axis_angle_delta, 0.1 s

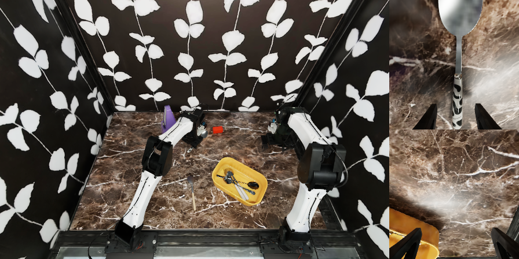R 380 -325 124, -1 0 -100, -2 -100 0, 92. L 469 68 28, 12 -4 -99, -61 -79 -4, 49. Camera -117 60 877, 63 0 -77, 0 -100 1

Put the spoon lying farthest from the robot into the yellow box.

right position: 0.0 0.0 0.0
left position: 0.7 -0.3 -1.2; rotation: -0.73 -0.59 -0.35 2.0; gripper: 5.0
